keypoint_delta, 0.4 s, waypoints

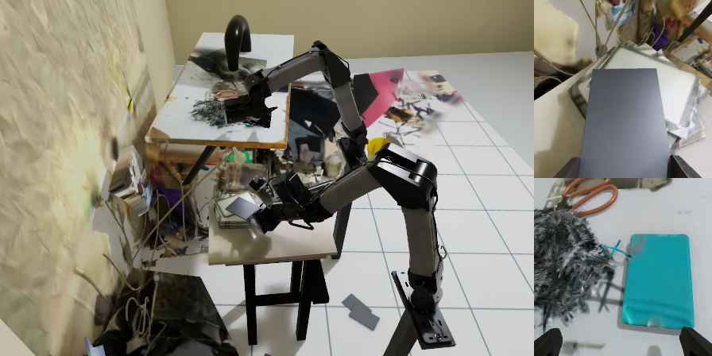R -65 722 1137, -20 63 75, 97 21 8, 92. L -28 817 765, -66 59 46, 58 1 82, 67. Camera 882, 0 66 75, 100 0 0

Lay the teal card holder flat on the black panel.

R515505509523513507519477511 L489500509475494469522497535
